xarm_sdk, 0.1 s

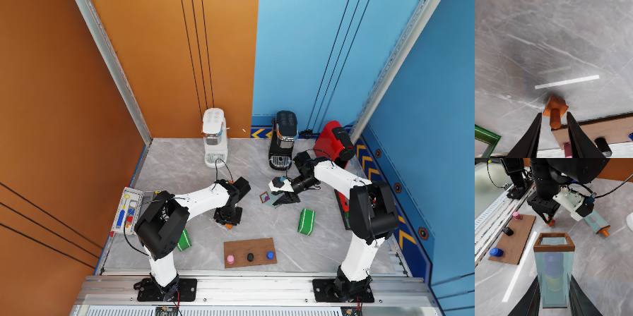R 298 -83 120, -20 77 -61, 97 25 1, 36. L 236 99 36, 0 -1 -100, -20 -98 1, 37. Camera -123 59 877, 64 1 -76, 1 -100 0
right.set_servo_cartesian([298.0, -83.3, 119.6, 179.3, -52.2, 105.3])
right.set_gripper_position(320)
left.set_servo_cartesian([235.7, 98.6, 35.9, 179.6, 0.2, -11.5])
left.set_gripper_position(328)

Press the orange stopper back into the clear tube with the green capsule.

right.set_servo_cartesian([298.1, -83.4, 119.4, 179.3, -52.2, 105.3])
right.set_gripper_position(0)
left.set_servo_cartesian([236.1, 98.5, 35.7, 179.6, 0.2, -11.6])
left.set_gripper_position(332)
